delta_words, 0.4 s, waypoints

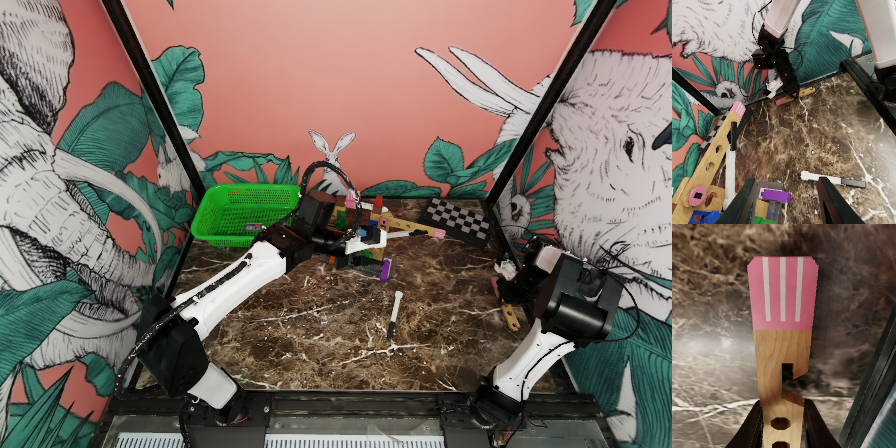R 528 853 406, 1 100 -1, 100 -1 3, 28. L 103 571 391, 92 38 4, -10 33 -94, 44. Camera 879, 1 77 64, 100 -1 0

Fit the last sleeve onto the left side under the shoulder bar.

R left 79 up 58 near 4 tipaway 19 ccw 20 tipleft 7 close 28 L right 2 up 6 away 4 ccw 1 tipright 1 close 1
